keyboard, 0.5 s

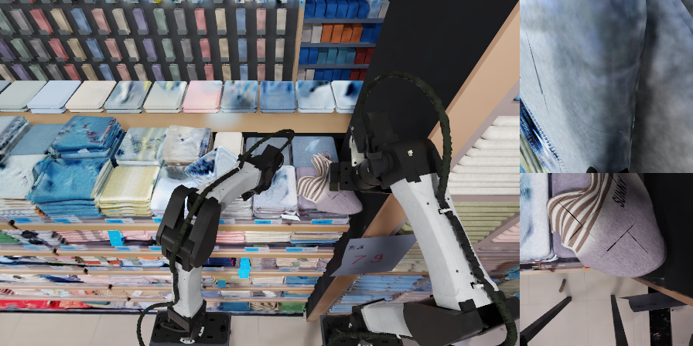R 226 521 398, 3 88 48, 100 -1 -5, 93. L -94 690 525, -53 69 49, 49 72 -49, 12. Camera 1072, 0 77 64, 100 0 0

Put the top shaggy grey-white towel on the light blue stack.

L> r68 w2 e2 x12
